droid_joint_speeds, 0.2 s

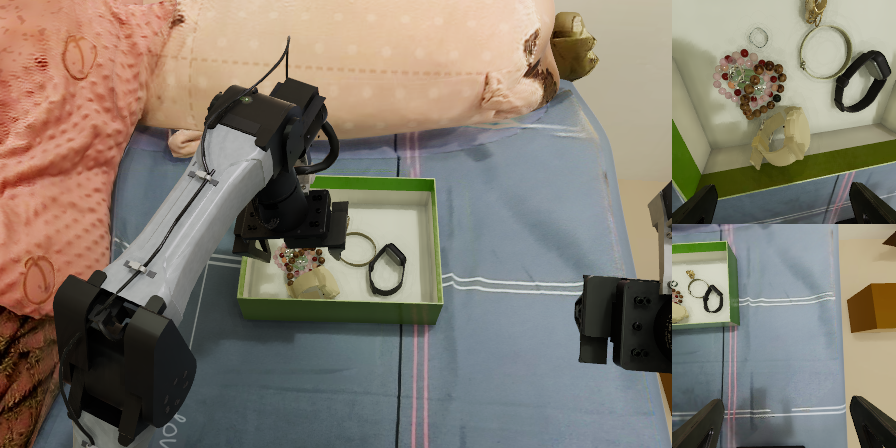R joints -13 77 100 -84 -6 -11, 273 -275 311, 49 -1 -87, -1 -100 0, 92. L joints -20 136 135 -89 12 -20, 417 43 118, -6 -19 -98, 1 -98 19, 92. Camera 55 -28 794, 52 4 -86, 7 -100 0

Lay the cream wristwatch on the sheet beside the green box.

[0.00, 0.00, 0.00, 0.00, 0.00, 0.00, 0.00, -0.05, 0.03, -0.48, 0.48, -0.01, -0.05, 0.00]
